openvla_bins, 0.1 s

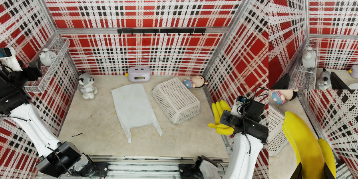R 487 147 671, 37 6 93, 88 30 -37, 32. L -467 -120 580, -11 -74 66, 99 -9 7, 75. Camera 893, -1 -62 -78

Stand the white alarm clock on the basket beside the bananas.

128 128 128 128 128 128 0 125 126 130 128 128 127 203
